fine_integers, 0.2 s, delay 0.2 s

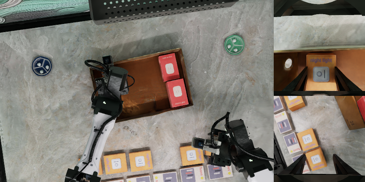R 235 -194 92, 9 40 -91, 94 -33 -5, 70. L 516 111 32, 45 1 -89, 4 -100 1, 62. Camera 406 35 1273, 4 -1 -100, -14 -99 0
23516,-19362,9230,-23178,-16170,-4462,7023,51619,11065,3236,30552,579,7278,6241

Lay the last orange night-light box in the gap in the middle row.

27909,-17836,10826,-25660,-13283,-4951,6986,50925,10498,12147,28983,-1032,9216,5038
